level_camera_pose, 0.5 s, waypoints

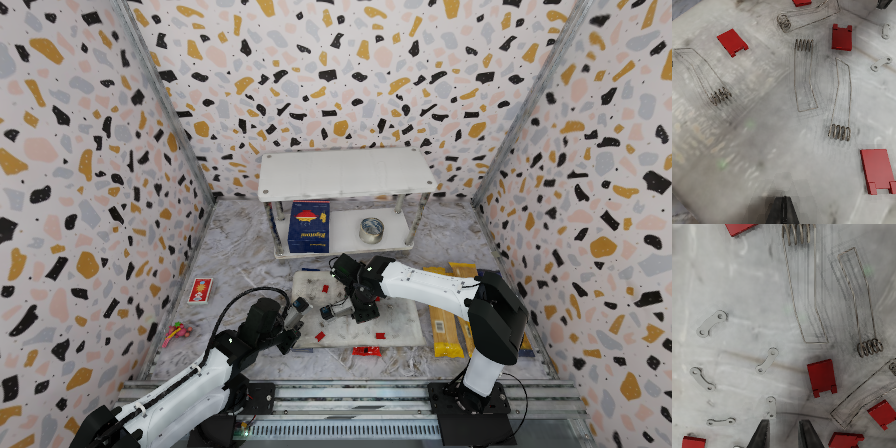R 70 782 334, -11 99 6, -32 -9 94, 18. L -93 805 305, 55 69 48, 66 -1 -75, 0. Camera 864, 1 76 65, 100 -1 0
R517695333489599506468491594018 L477701326555569548566499425000

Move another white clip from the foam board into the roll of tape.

R519700332493600501466497594019 L476702326553570548567500426000
